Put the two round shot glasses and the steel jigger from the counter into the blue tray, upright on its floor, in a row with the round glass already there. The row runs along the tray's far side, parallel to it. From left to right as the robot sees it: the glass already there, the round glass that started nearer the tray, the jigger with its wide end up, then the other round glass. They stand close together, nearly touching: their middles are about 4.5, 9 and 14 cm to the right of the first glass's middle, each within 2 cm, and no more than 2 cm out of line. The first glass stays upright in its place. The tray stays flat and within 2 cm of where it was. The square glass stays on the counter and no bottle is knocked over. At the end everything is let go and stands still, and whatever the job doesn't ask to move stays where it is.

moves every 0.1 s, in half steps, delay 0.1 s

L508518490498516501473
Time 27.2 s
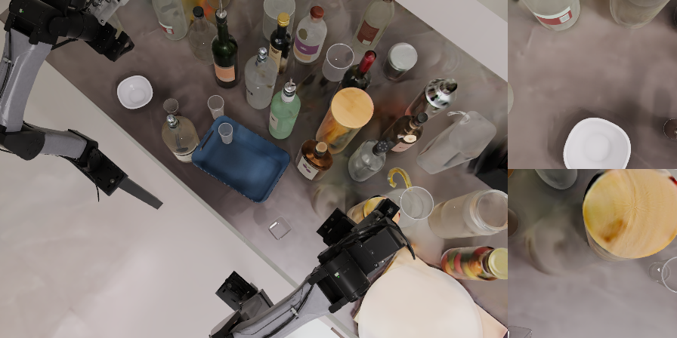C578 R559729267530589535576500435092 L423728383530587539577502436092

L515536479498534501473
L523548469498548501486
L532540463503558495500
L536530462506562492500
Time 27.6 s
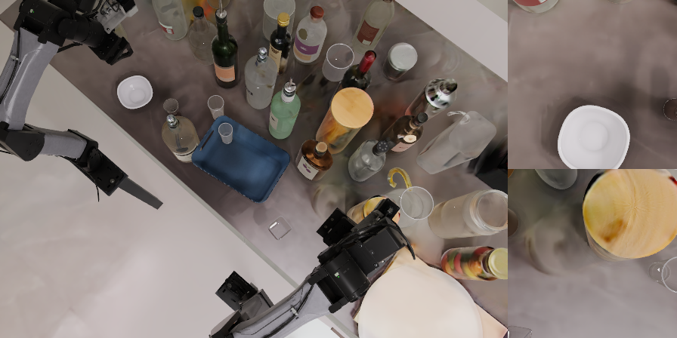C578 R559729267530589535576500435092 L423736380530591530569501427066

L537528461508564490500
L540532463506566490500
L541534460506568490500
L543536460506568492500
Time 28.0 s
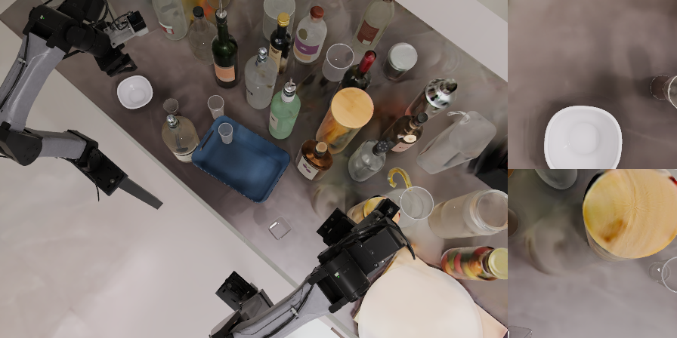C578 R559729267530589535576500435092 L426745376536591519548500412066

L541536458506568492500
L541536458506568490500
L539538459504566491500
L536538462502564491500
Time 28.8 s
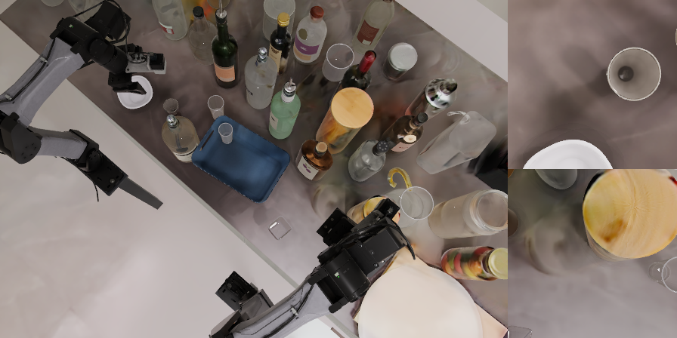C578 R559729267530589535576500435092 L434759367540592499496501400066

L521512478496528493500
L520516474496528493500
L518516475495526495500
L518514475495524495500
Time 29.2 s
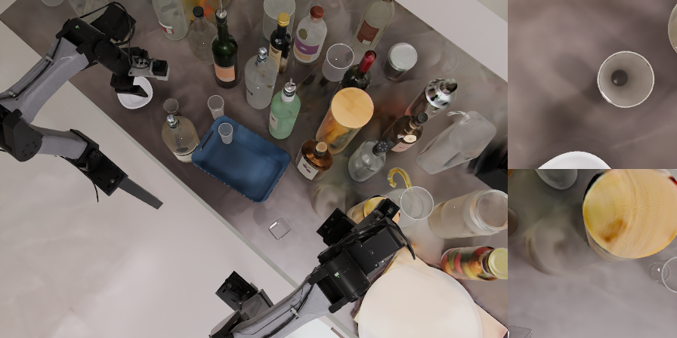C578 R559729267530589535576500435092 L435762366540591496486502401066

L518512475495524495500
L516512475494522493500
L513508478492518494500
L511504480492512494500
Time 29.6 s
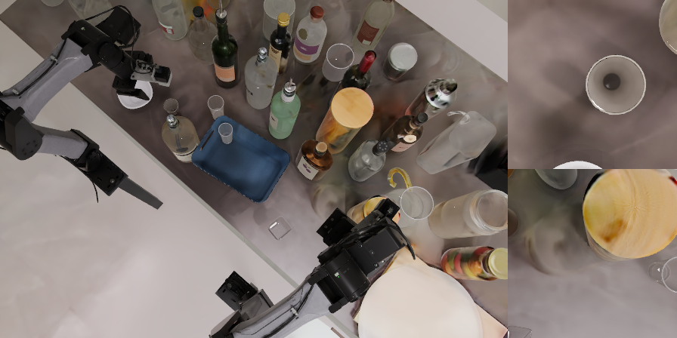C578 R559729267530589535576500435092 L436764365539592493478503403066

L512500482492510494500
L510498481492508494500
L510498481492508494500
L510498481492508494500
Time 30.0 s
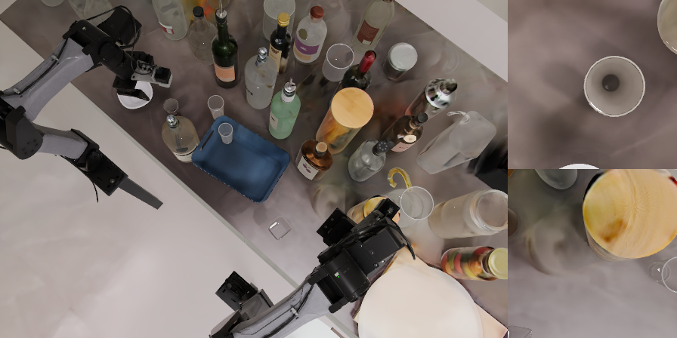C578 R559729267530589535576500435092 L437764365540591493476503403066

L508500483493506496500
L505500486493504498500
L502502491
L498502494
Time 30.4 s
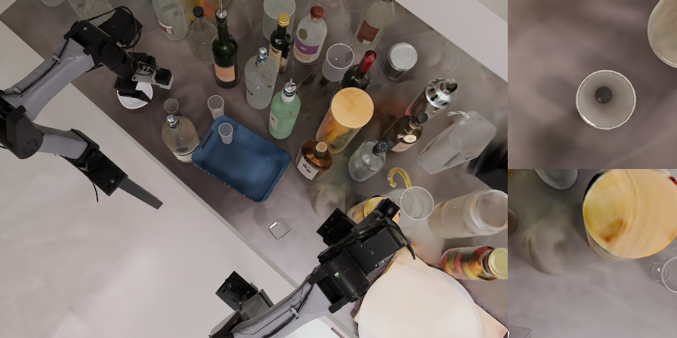C578 R559729267530589535576500435092 L438764363542590490473501404066

L497500497
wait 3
L503512495
L510524489
L518534489
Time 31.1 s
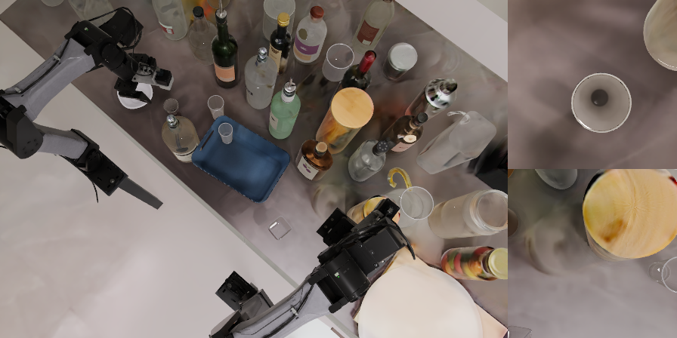C578 R559729267530589535576500435092 L438765362542590487472499404066

L524534498
L533532514507494496500
L539534521507492496500
L537536521508492498500
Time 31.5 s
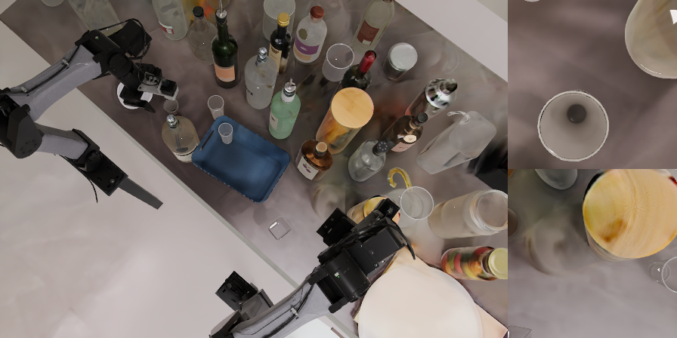C578 R559729267530589535576500435092 L441771358540590484469497405066

L534538520508492498500
L527536516508490498500
L522534515508490498500
L519528516508490498500
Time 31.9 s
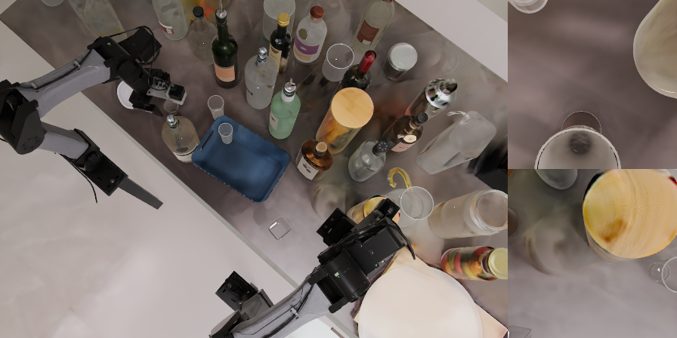C578 R559729267530589535576500435092 L444777357541590484469497405066

L519524518508490500500
L518520520508492500500
L515520519508492500500
L513516519508492500500
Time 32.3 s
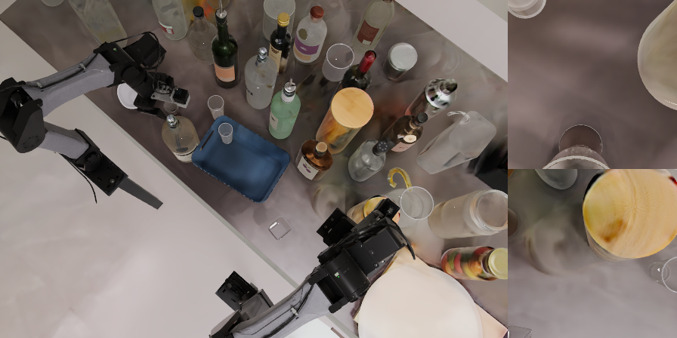C578 R559729267530589535576500435092 L446781357541590484469497405066

L508516514508492500500
L507516513508492500500
L503516510506492500500
L505508513508492500500
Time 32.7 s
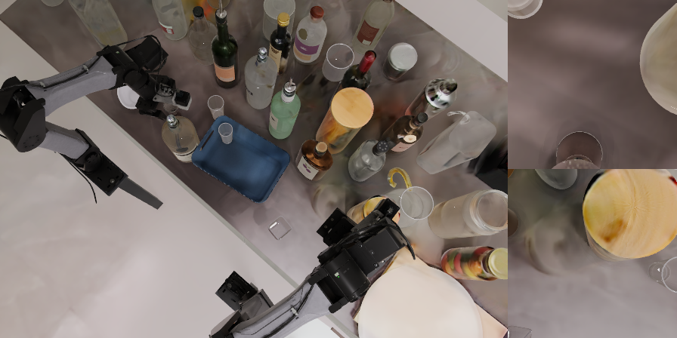C578 R559729267530589535576500435092 L447783356541590484470497405066

L506502517508492500500
L507498519508492500500
L505498519508492500500
L505498517508492500500
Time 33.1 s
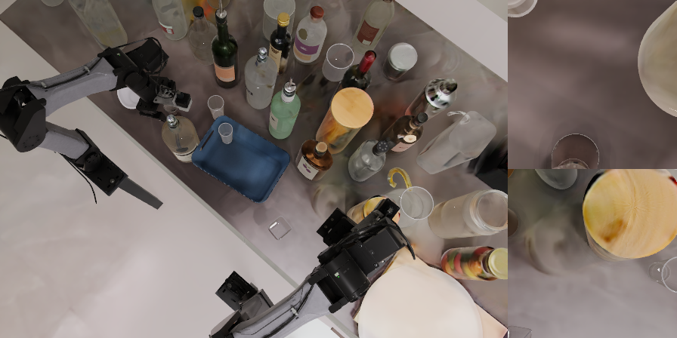C578 R559729267530589535576500435092 L447784356541590484470497405066

L505498517508492500500
L504498515506494498500
L503498512506496498500
L502498506
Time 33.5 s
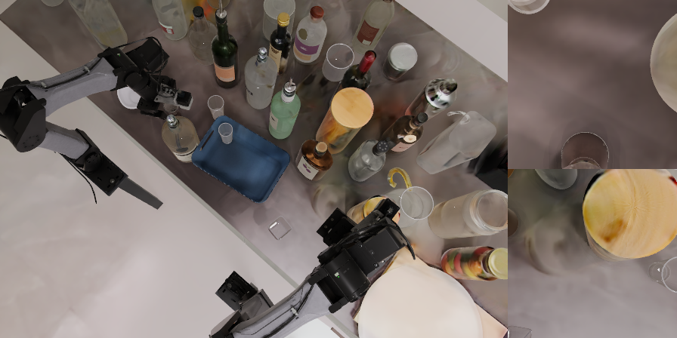C578 R559729267530589535576500435092 L447784357541590487472499404066

L501498504
hold
hold
hold
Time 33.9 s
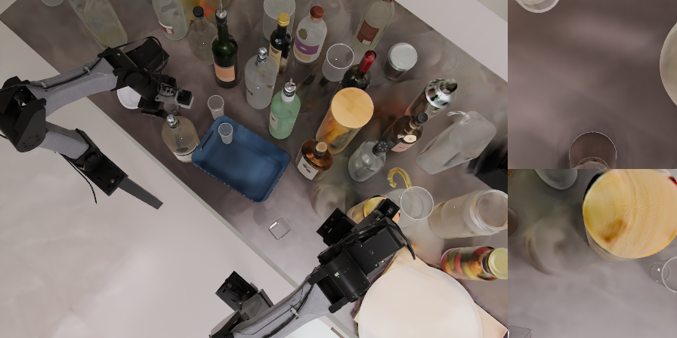C578 R559729267530589535576500435092 L447784358541591489473500404066

hold
hold
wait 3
L499500498498500501495
L499500498498500501495
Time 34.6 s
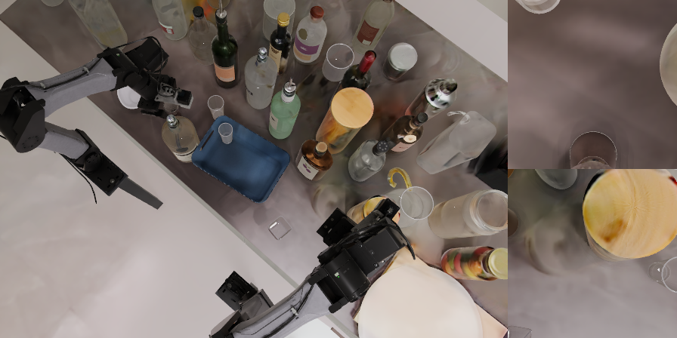C578 R559729267530589535576500435092 L447784358541590489473501404064

L499500498498500501492
L499500498498500501492
L499500498498500501492
L499500498498500501492
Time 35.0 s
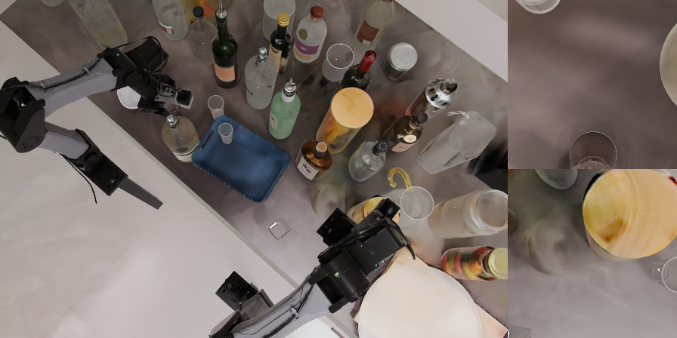C578 R559729267530589535576500435092 L447784358541590489473501404053

L499500498498500501492
L499500498498500501492
L499500498500500500492
L500500500500500500492
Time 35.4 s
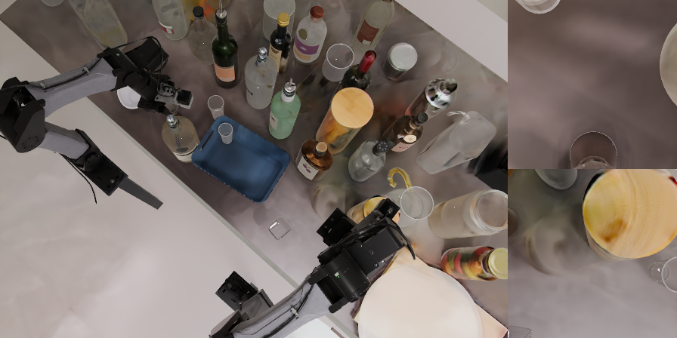C578 R559729267530589535576500435092 L447784358541590489473501404043

L500500500500500500495
L500500500500500500495
L507452502500496500506
L514404507500492500500
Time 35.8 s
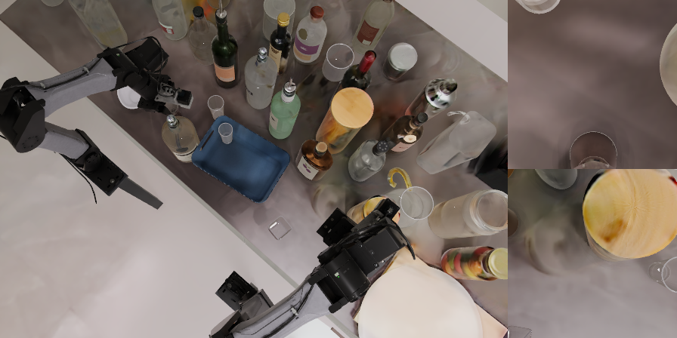C578 R559729267530589535576500435092 L447784358541590489473501404043

L532360510499484498500
L537346507500476500500
L552370495497470505500
L567398489492466510500
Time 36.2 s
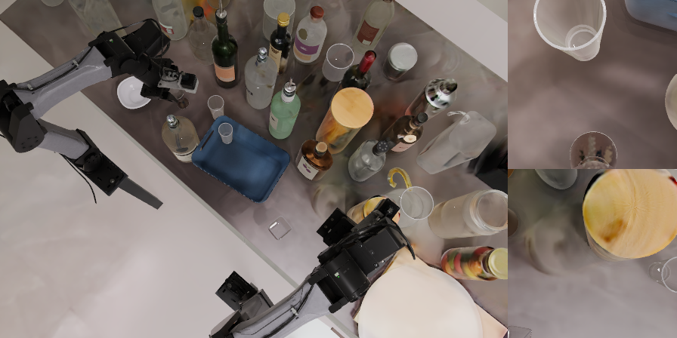C578 R559729267530589535576500435092 L455762361547588494479505402043

L574440489491466515500
L572468498491466515500
L562482500495468514500
L547484506498472509500
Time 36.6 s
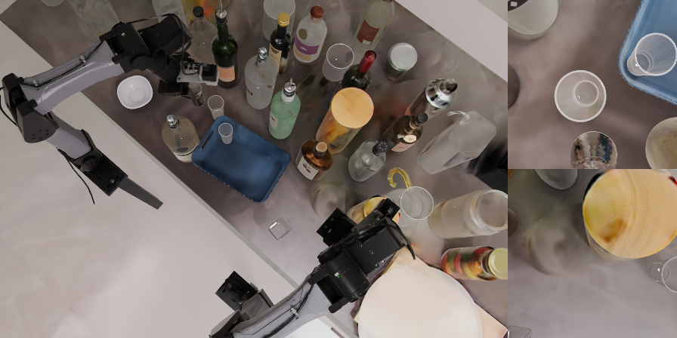C578 R559729267530589535576500435092 L469750357545589496489501401043

L540490496502476506500
L532498488502478506500
L531502484503480505500
L530502488503482503500
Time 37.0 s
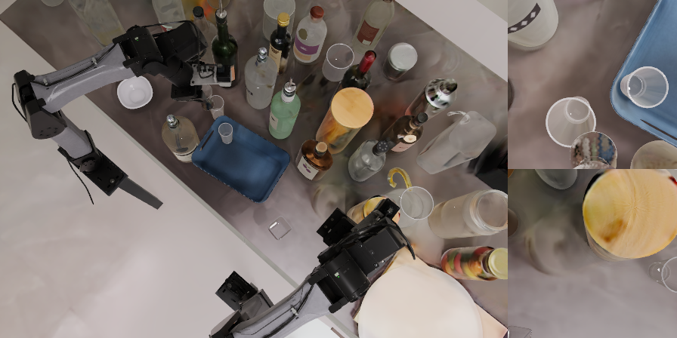C578 R559729267530589535576500435092 L475749354543590498497499400043

L523500500504484501500
L519498503506486500500
L516500504506488498500
L515502502506490498500
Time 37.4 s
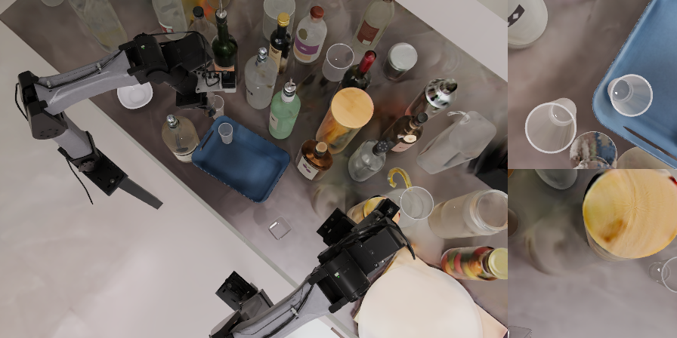C578 R559729267530589535576500435092 L476750350541591500502498400043

L515504502506490498500
L513506501508490498500
L512508499507490496500
L512504505507492496500
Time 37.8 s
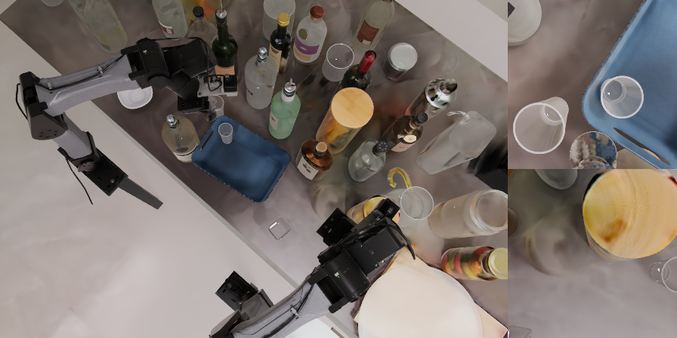C578 R559729267530589535576500435092 L477751348540592500505498400043

L514494513509494494500
L515486517510494491500
L515486517510496491500
L515486517510496489500
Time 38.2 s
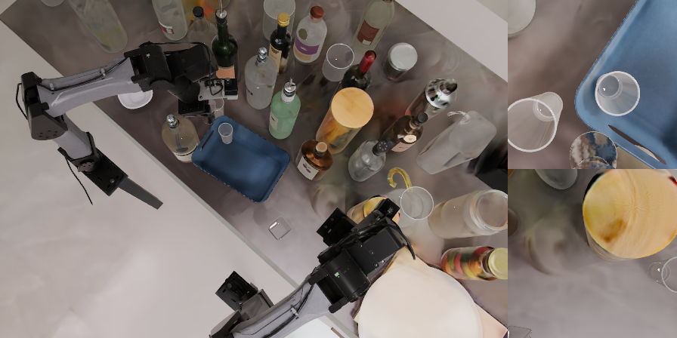C578 R559729267530589535576500435092 L476752347538592500506498400043

L514486515510496489500
L512488513508496492500
L506490509505498495500
L503494503
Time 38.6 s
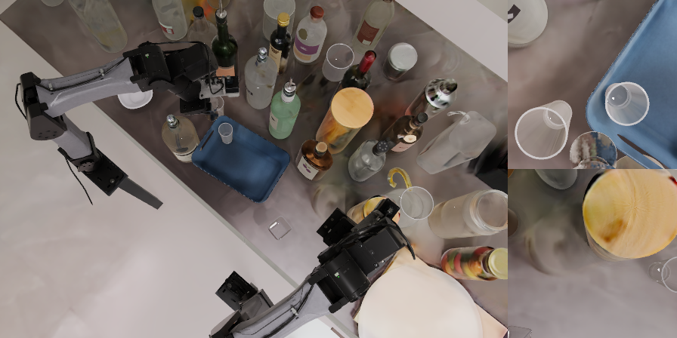C578 R559729267530589535576500435092 L478751348541591504508501400043

hold
hold
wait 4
L519506485500498500500
L536512470500496500500
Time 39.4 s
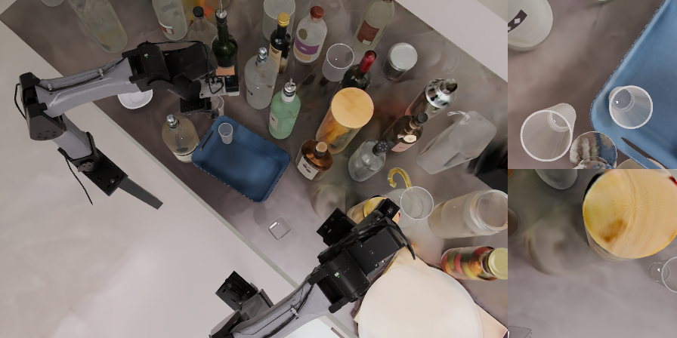C578 R559729267530589535576500435092 L478751349542591505508501400043

L557518456500492500500
L571528455500490500500
L582534458501486502500
L562528478501486502500
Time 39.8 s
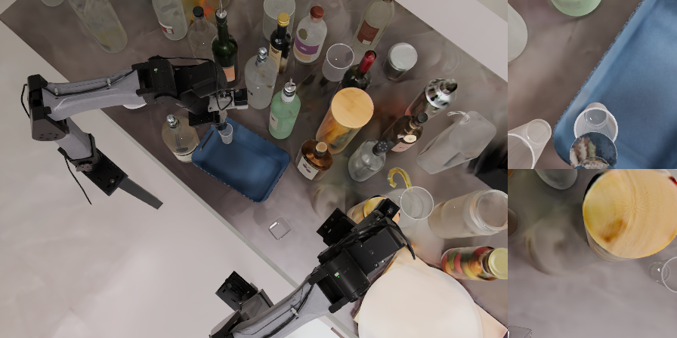C578 R559729267530589535576500435092 L485752340542590505508501400043

L563524480500486500500
L566522475500484500500
L581528462502486499500
L564528469501490502500
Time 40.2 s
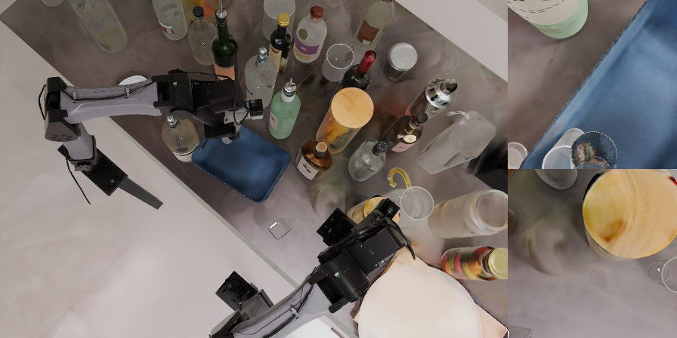C578 R559729267530589535576500435092 L493755334542590506513501401043

L557540473501490502500
L556548477502490501500
L553542482502492501500
L547552484
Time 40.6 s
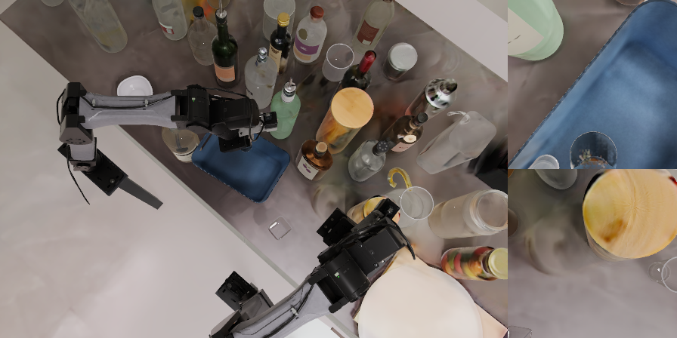C578 R559729267530589535576500435092 L501759327542591507515501401043

L537556492
L529558501
L521568501
L513574503503498505500
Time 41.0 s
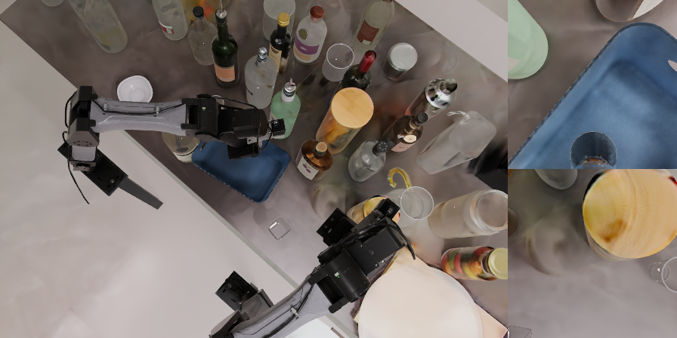C578 R559729267530589535576500435092 L505763325544590507516500401043

L509574504503498505500
L510568506
L509564504
L509556504
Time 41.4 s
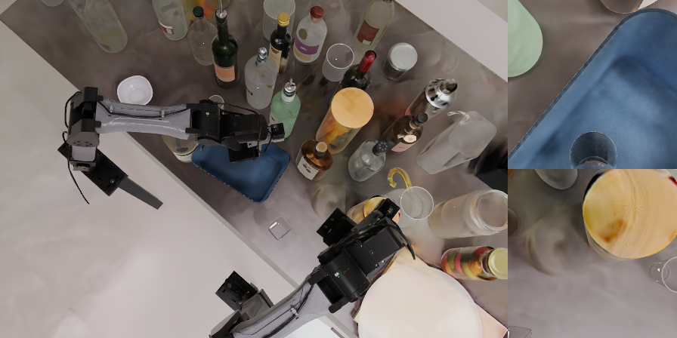C578 R559729267530589535576500435092 L505769325543590508516501401043

L509556504
L507556504
L505556505502500506500
L503558505502500508500
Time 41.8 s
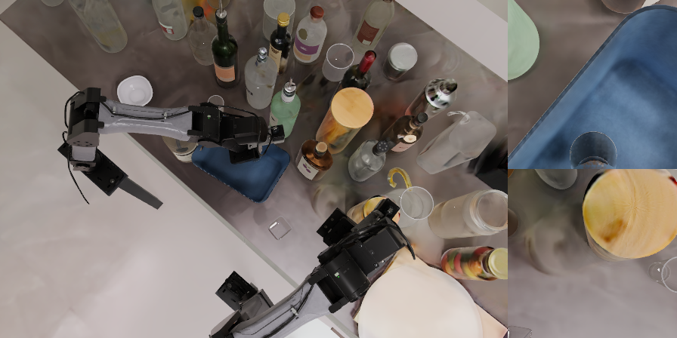C578 R559729267530589535576500435092 L506773325544589508517500401043

L503558505502500508500
L503552505502500508500
L501554504502500508500
L501554504502500508500
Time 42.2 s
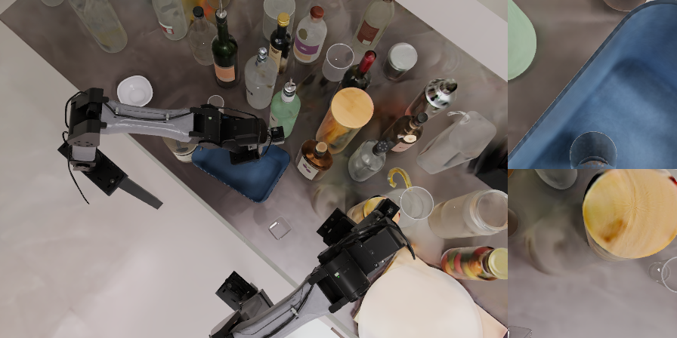C578 R559729267530589535576500435092 L506775325545589508517500401043

L499556504502500508500
L500554506502500508500
L502552506502500508500
L501550504502500508500
